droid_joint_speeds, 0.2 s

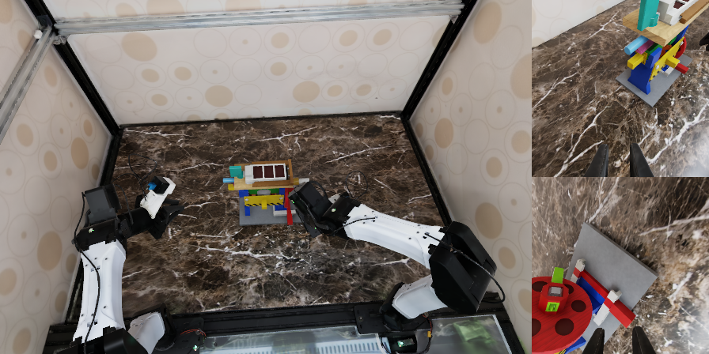R joints 45 86 54 -31 19 103, 286 -103 94, 52 6 -85, -76 -42 -50, 21. L joints 16 62 47 -40 50 48, 278 253 201, 57 -63 -53, -74 -67 0, 19. Camera -113 46 927, 54 -4 -84, -7 -100 0

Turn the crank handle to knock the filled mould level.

[-0.60, 0.02, 0.42, -0.52, -0.69, -0.04, 0.66, 0.00, 0.00, 0.00, 0.00, 0.00, 0.00, 0.80]
